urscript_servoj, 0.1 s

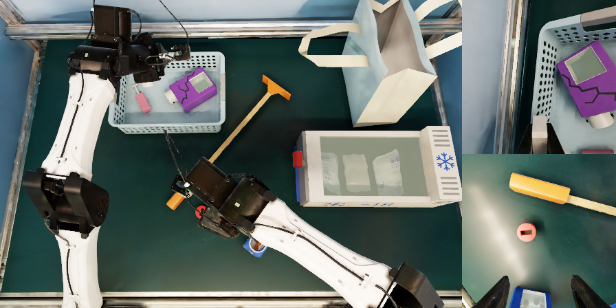R joints 53 110 90 -56 -2 -12, 252 33 107, 12 22 -97, 91 -42 2, 64. L joints -7 145 144 -50 19 76, 614 168 147, 53 -39 -75, -84 -12 -53, 12. Camera 150 -1 853, 29 1 -96, 0 -100 -1
servoj([0.9321, 1.9121, 1.5630, -0.9714, -0.0399, -0.2081]) # right
rq_move(77) # right
servoj([-0.1207, 2.5341, 2.5088, -0.8772, 0.3280, 1.3197]) # left
rq_move(222) # left

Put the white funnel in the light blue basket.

servoj([0.9566, 1.9863, 1.6067, -0.9360, -0.0765, -0.2783]) # right
rq_move(78) # right
servoj([-0.1122, 2.5527, 2.4361, -0.8584, 0.3857, 1.3104]) # left
rq_move(255) # left
